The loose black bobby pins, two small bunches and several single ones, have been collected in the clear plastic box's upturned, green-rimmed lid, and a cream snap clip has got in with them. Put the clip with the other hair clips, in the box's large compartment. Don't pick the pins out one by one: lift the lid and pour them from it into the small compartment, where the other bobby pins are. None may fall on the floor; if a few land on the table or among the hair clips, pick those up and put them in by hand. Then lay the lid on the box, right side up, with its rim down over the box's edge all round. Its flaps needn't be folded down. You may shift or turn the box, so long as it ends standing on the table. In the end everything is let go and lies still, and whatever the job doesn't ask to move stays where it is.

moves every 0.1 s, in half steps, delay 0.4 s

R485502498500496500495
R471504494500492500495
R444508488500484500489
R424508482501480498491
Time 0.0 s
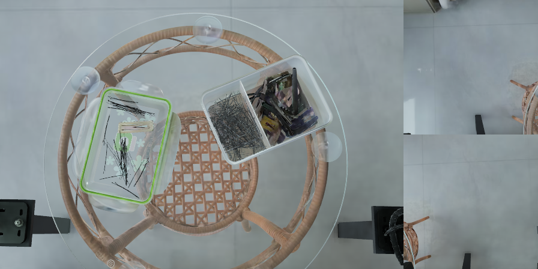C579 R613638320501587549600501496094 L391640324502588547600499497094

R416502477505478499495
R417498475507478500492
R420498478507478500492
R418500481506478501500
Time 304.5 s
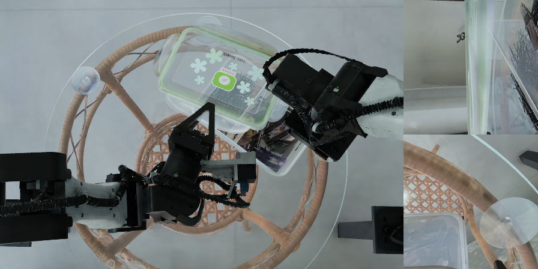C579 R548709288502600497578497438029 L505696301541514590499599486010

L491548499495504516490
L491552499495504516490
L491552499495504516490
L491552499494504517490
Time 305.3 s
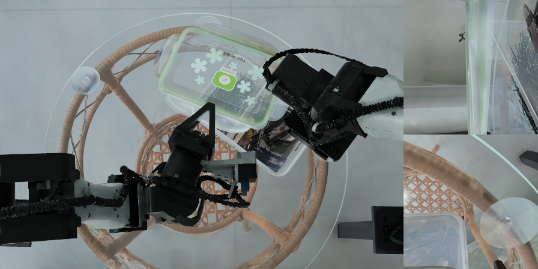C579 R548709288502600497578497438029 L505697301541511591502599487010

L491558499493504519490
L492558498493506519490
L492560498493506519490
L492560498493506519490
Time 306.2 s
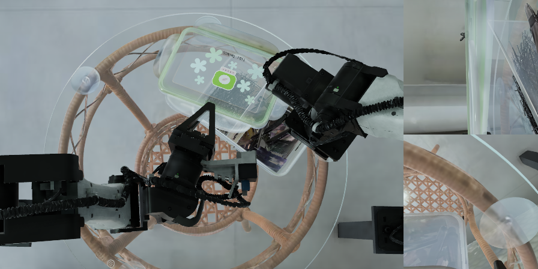C579 R548709288502600497578497438029 L505697301540510591503599487010

L487570499492506525490
L484574500493504531490
L479580499493504535490
L475586499492504540490
L471590501492504544490
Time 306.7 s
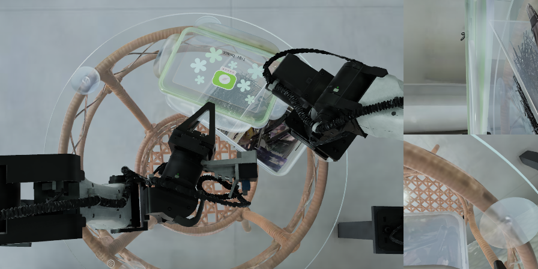C579 R548709288502600497578497438029 L505697301540510591504599488010

L467596501493502550490
L464600502493502554490
L460604501492502556490
L457608502493500559490
L451612503492500563490
L451610503491500562490
L454610503492502560490
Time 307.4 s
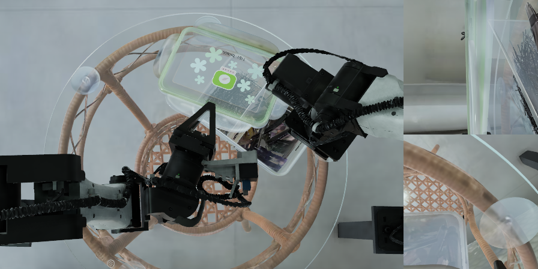C579 R548709288502600497578497438029 L505697301539510591503599488010

L455608501492502560490
L455608501491502558490
L453608500491502558490
L454606503491502558490
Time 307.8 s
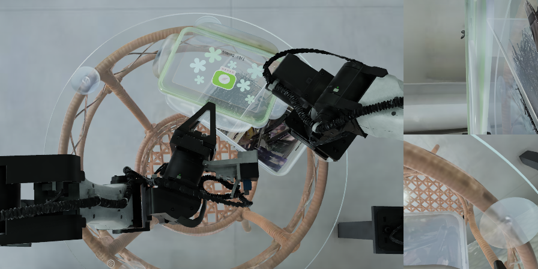C579 R548709288502600497578497438029 L505697301538510592501599488010

L454606503491502558490
L454606503491502558490
L455604501491504558490
L455604501491504558490
L455604501491504558490
L455604501491504558490
L456604499491504558490
L456602499491504558490
L456602499491504558490
L455602501491504558490
L455602501491504558490
L455602501491504558490
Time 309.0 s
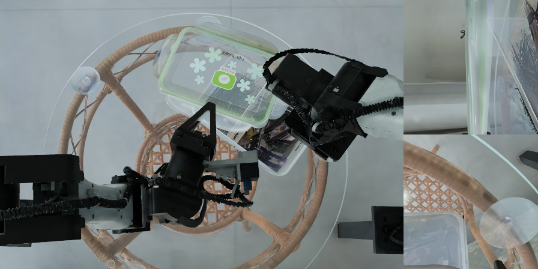C579 R548709288502600497578497438029 L505697301538510592501599488010

R502500497 L456602499491504558490
R503502495 L456602499491504558490
R502504492 L456602499491504558490
R504506489500498500500 L455602501492504556490
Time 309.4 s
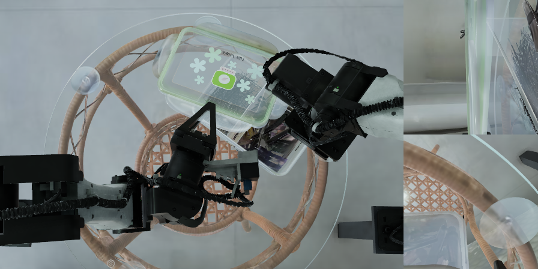C579 R548709288502600497578497438029 L505697301538511592501599488010

R506508487 L455602501492504556490
R508510486 L455600501492504556490
R507510488 L455602501492504556490
R505510491 L456602499492504556490
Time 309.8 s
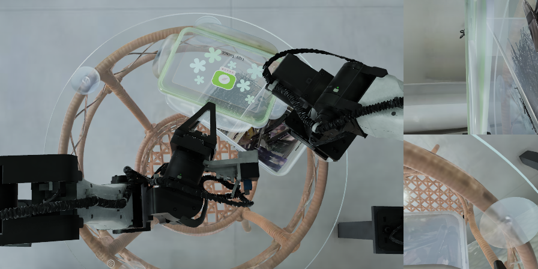C579 R548709288502600497579497438029 L505697301538511592500599488010

R503510495 L456602499492504556490
R505512496 L456602499492504556490
R506512494 L455602501492504556490
R506512494 L455602501492504556490
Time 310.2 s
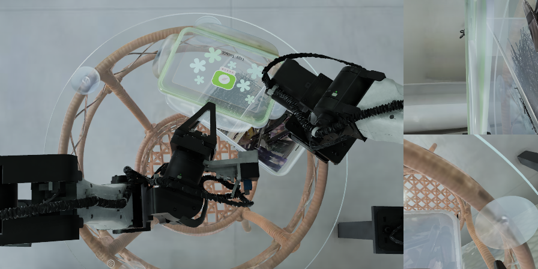C579 R548710286503600497579496439029 L505697301538511592500599488010

R506514494 L455602501492504556490
R505514496 L455602501492504556490
R506516494 L455602501492504556490
R506516494 L455604501492504556490
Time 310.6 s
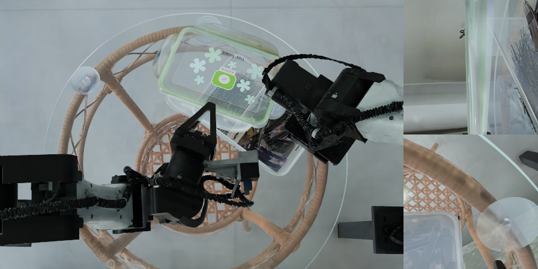C579 R548711286502600498579497439029 L505697301538511592500599488010

R507516492 L456604499492504556490
R507514492 L456604499492504556490
R507512492 L454604498492504556490
R507512492 L455604501492504556490
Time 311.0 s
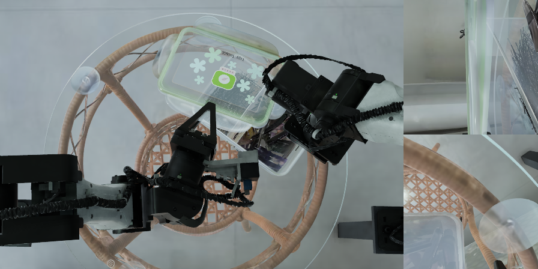C579 R548712287501600498579498439029 L505697301538511592500599488010

R510512492 L455604501492504556490
R507510492 L455604501492504556490
R505506496 L455604501492504556490
L455606501492504556490
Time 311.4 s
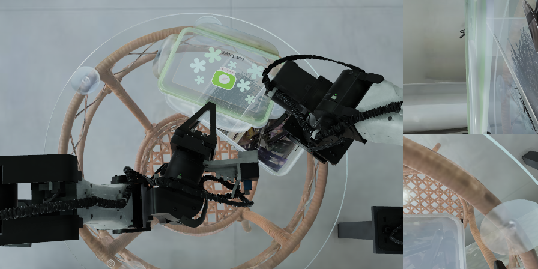C579 R548712287501600498579498439029 L505697301538511592500599488010

L453606500492504556490
L453606500492504556490
L453606500492504556490
R500500500500498500507 L455606501492504556490
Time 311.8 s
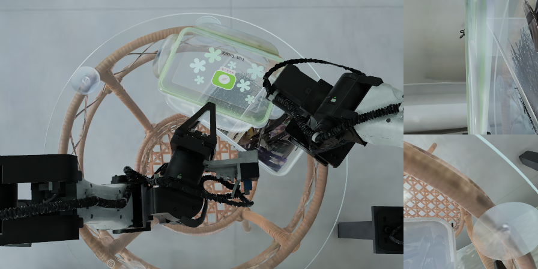C579 R549714286502600498579497439029 L505697301538511592500599488010

R500500500500498500507 L453606500492504556490
L453608500492504556490
L453608500492504556490
L453608500492504556490
L453608500492504556490
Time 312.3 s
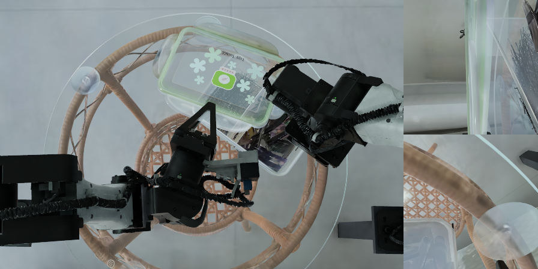C579 R549714286502600498579497439034 L505697301538511592500599488010

L453608500492504556490
L453610500492504556490
L453610500492504556490
R500502500 L453610500492504556490
R500504500 L453610500492504556490
R500504500 L453610500492504556490
R500506500 L453610500492504556490
R499506502 L453612500492504556490
R499506502 L453612500492504556490
R499504502 L452612502492504556490
L452612502492504556490
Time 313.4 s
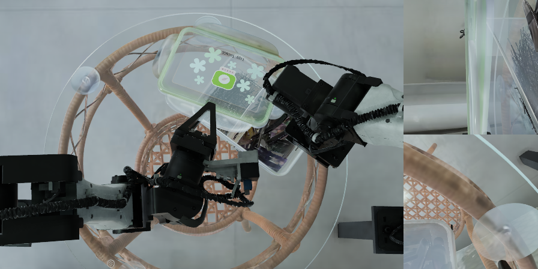C579 R549714286502600498579497439036 L505697301538511592500599488010

L453612500492504556490
L453612500492504556490
L453614500492504556490
L453614500492504556490
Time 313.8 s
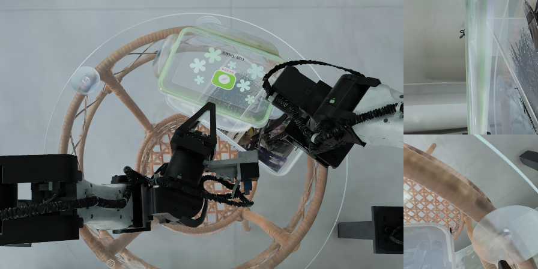C579 R549715286502600497579497439036 L505697301538511592500599488010

L453612500492504556490
L453612500492504556490
L453612500492504556490
R501500498498500499500 L453614500492504556490
R505500496 L453612500492504556490
R508500495498500496500 L453612500492504556490
R511500493496500495500 L453612500492504556490
R513500489495500492500 L452612502492504556490
R516500489494500491500 L452614502492504556490
R520500486494502491500 L453614500492504556490
R522500483493500489500 L453614500492504556490
R522500483493500489500 L453614500492504556490
R522500483493500489500 L453614500492504556490
R524500484493502489500 L453614500492504556490
R522500483493502489500 L453612500492504556490
R521500485493500489500 L453612500492504556490
R521500485492500490500 L453612500492504556490
R520500486494500491500 L453612500492504556490
R520500486494502491500 L452612502492504556490
R520500486494502491500 L452614502492504556490
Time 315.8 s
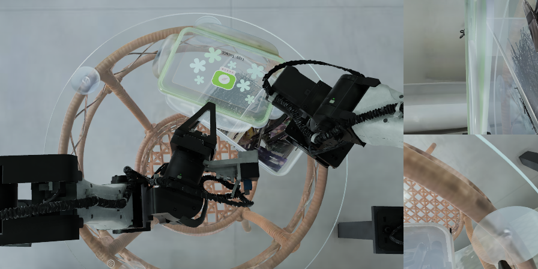C579 R549715286503600497580496440036 L505697301538511592500599488010

R519500488494500491500 L453614500492504556490
R517500487494500491500 L453614500492504556490
R517500487495500492500 L453612500492504556490
R517500487495502492500 L453612500492504556490
R517500487494500494500 L453612500492504556490
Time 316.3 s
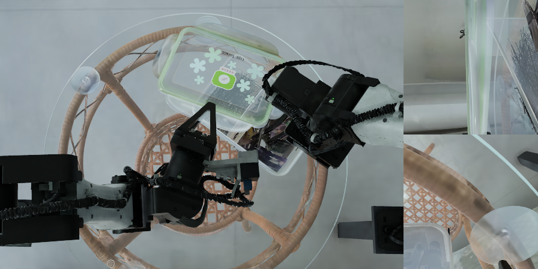C579 R549715285503600497580495440036 L505697301538511592500599488010

R517500487494500494500 L453612500492504556490
R517498487494500494500 L453612500492504556490
R517498487494502494500 L452612502492504556490
R517496487494502494500 L452612502492504556490
R516494489494500494500 L453612500492504556490
R516494489494500494500 L453612500492504556490
R516492489496500495500 L453612500494502557490
R513492489496502495500 L452612502494502557490
R512492491 L452610502494502557490
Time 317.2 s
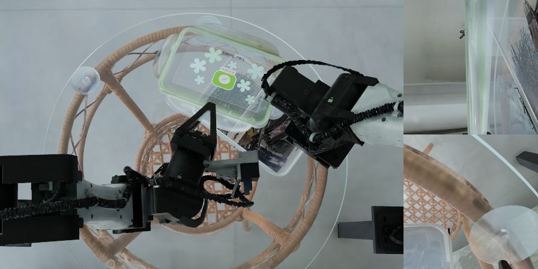C579 R549715285504600496580495440036 L505697301538511592500599488010

R511490493 L450610502494502557490
R510490492 L451610501494502557490
R509490494 L450610502494502557490
R508488495 L450612502494502557490
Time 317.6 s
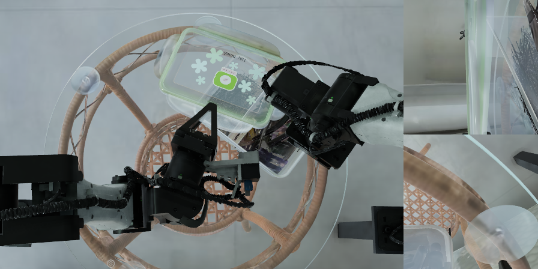C579 R550715285505600496579493440036 L506697301539511592501599488010

R506488494 L450612502494502557490
R506488494 L450612502494502557490
R505488496 L450612502494502557490
R505486496 L450612502494500557490
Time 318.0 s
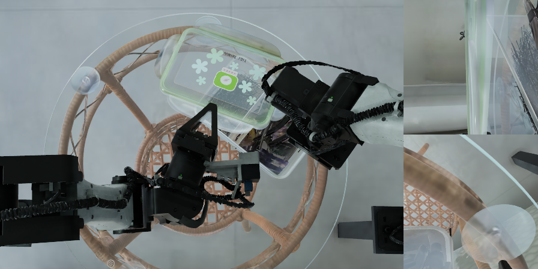C579 R550714284506600495579492440036 L506697301539511591500599488010

R504486498 L448612501494500557490
R504484498 L447612503494500557490
R503484499 L447612503494500557490
R503484499 L447612503494500557490
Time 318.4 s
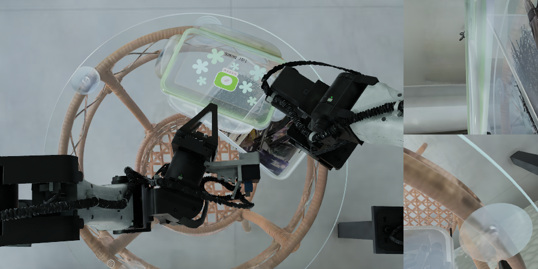C579 R550714284506600494579491440036 L506697300539511591501599488010

R503484499 L447612503494500557490
R503484499 L447612503494500557490
R501482498 L447612503494500557490
R501482498 L447612503494500557490
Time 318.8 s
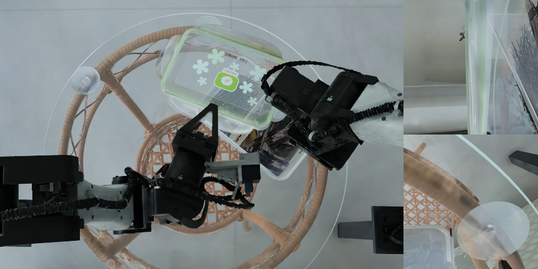C579 R551714284507600494579491440036 L506697300539511591501599488010

R500482500 L447612503494500557490
R500482500 L447614503494500557490
R500480500 L447614503494500557490
R500480500 L447612503494500557490
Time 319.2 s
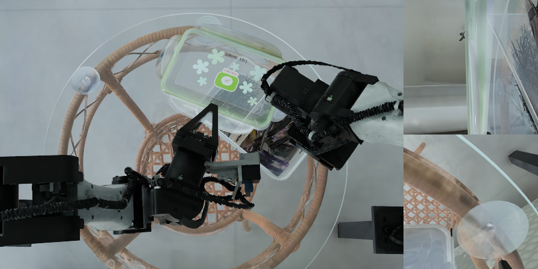C579 R551714284507600493579490440036 L506697300539511591501599488010

R500480500 L447614503494500557490
R500480500 L447614503494500557490
R500480500 L447614503494500557490
R499480502 L446614505494500557490
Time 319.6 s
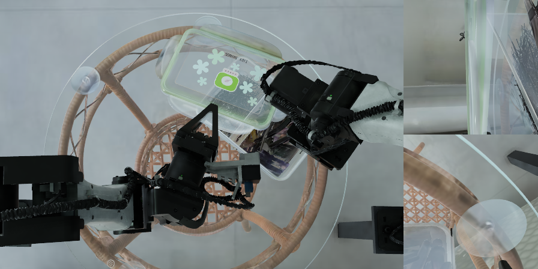C579 R551713284508599493579490440036 L506697300540511591501599488010

R499478502 L447612503494500557490
R499480502504502505500 L447614503494500557490
R499486502 L447614503494500557490
R498492503 L446614505493500559490
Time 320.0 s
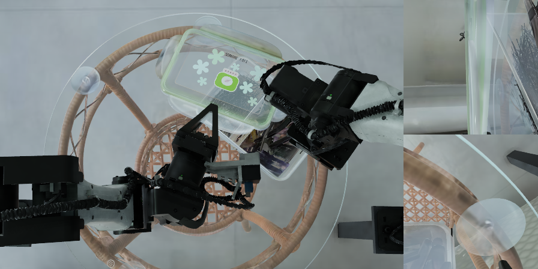C579 R551713284508599493579489440036 L506697300540511591501599488010

R498496503 L446612505493500559490
R497496505 L446612505493500559490
R498498503 L446614505493500559490
R495498504 L446614505494500557490
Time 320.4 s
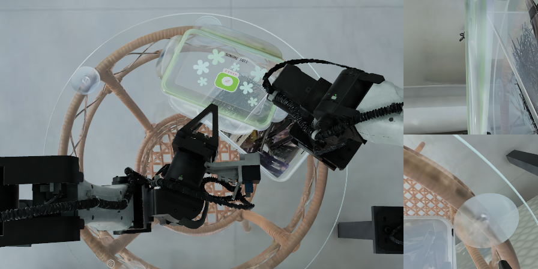C579 R551711283507599493579490440036 L506697300540511591501599488010

R496500502 L446614505493500559490
R495502504 L446614505493500559490
R495502504 L446614505493500559490
R495502504 L446616505493500559490
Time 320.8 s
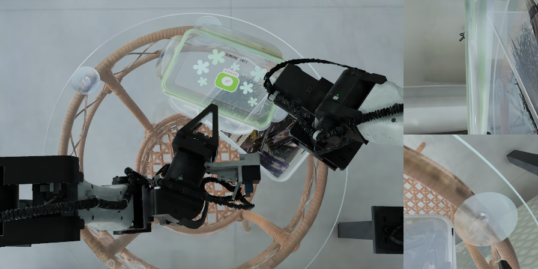C579 R551710283507600494579491440036 L506697300540511591501599488010

R496502502 L446616505494500557490
R496502502 L446616505493500559490
R496502502 L446616505493500559490
R495502504 L446614505493500559490
R495502504 L446614505493500559490
R496502502 L446616505493500559490
R496502502 L446616505493500559490
R496502502 L446616505493500559490
R496502502 L446616505493500559490
R498502503 L446616505493500559490
R498502503 L446616505493500559490
R498500503 L446616505493500559490
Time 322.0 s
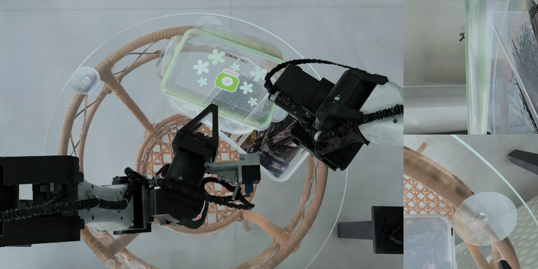C579 R551710283507600494579491439036 L506697300540511591501599488010

R496500502 L446616505493500559490
R496500502 L446616505493500559490
R499500502 L446616505493500559490
R500500500500500500500 L446616505493500559490
R501500498499500497500 L446616505493500559490
R504500498 L446616505493500559490
R505498496498502496500 L446616505493500559490
R506498494 L446616505493500559490
R506498494 L446616505493500559490
R507496492 L446616505493500559490
R505496491 L446616505493500559490
R505494491498504496500 L446616505493500559490
R505494491498504496500 L446618505493500559490
R505492491496504495500 L446616505493500559490
R505490491495504497500 L446616505493500559490
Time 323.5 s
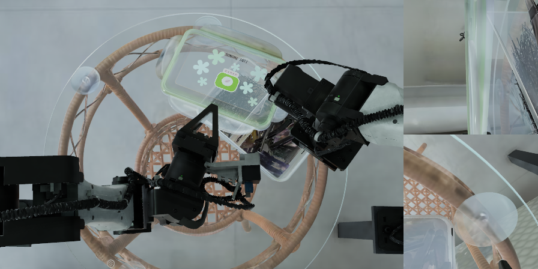C579 R551710283507600494579491439036 L506697300540511591501599488010

R506490490 L446616505493500559490
R504488489 L446616505493500559490
R504488489495504497500 L446616505493500559490
R504486489495504497500 L446616505493500559490
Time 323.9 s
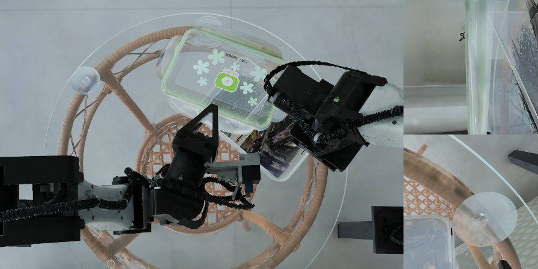C579 R551710283507600495578491438036 L506697300540511591501599488010

R504486489 L446616505493500559490
R504484489 L446616505493500559490
R503484488 L446616505493500559490
R503482488 L446616505493500559490
R504482486 L446616505493500559490
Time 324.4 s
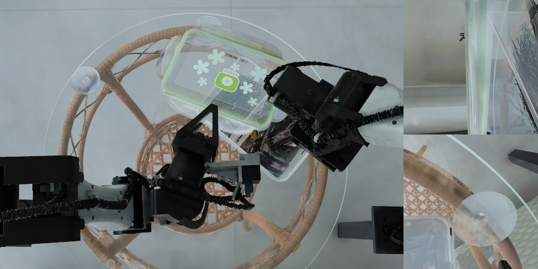C579 R551710283507600495577491437036 L506697300540511591501599488010

R504480486495502497500 L446616505493500559490
R504480486495504497500 L446616505493500559490
R504480486494504499500 L446616505493500559490
R504480486494504499500 L446616505493500559490
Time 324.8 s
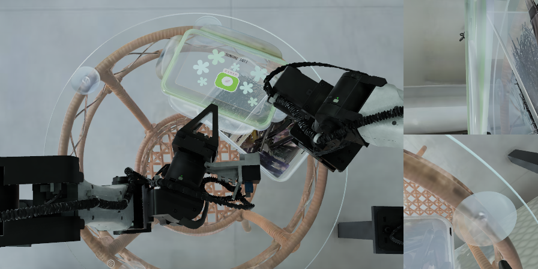C579 R551710283507600495577491437036 L506697300540511591501599488010

R502478485494502499500 L446616505493500559490
R502480485492502498500 L446616505493500559490
R502480485492502498500 L446616505493500559490
R502480485492502498500 L446616505493500559490
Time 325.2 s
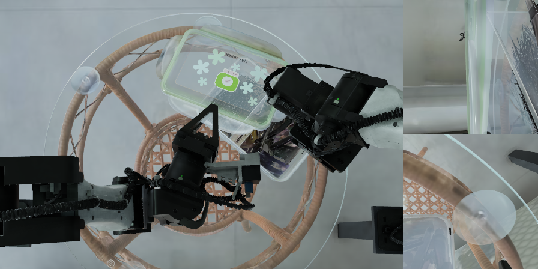C579 R551710283507600496576492436036 L506697300540511591501599488010

R502480485492502498500 L446616505493500559490
R502480485492502498500 L446616505493500559490
R503478483492504498500 L446616505493500559490
R501480482492504498500 L446616505493500559490
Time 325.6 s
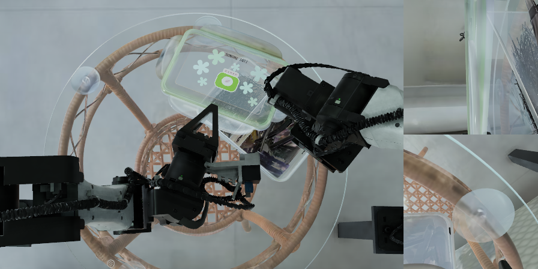C579 R551709283507600496576492435036 L506697300540511591501599488010

R501478482494502499500 L446616505493500559490
R501478482494502499500 L446616505493500559490
R503478483492502498500 L446616505493500559490
R502480485492504498500 L446616505493500559490
